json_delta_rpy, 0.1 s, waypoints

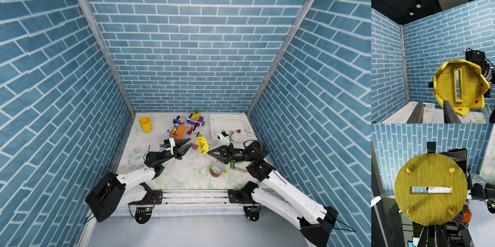R 121 -52 353, 3 100 9, 4 9 -100, 10. L 187 47 342, 26 -84 46, -94 -34 -9, 26. Camera -138 74 864, 65 -1 -76, -1 -100 1

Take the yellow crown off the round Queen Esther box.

{"right": {"position": {"x": -3.0, "y": -1.1, "z": 4.2}, "rotation": {"roll": 1.1, "pitch": -1.5, "yaw": 0.4}, "grip": 0.00}, "left": {"position": {"x": 0.2, "y": -0.4, "z": 0.2}, "rotation": {"roll": 0.4, "pitch": -0.4, "yaw": -0.6}, "grip": 0.27}}
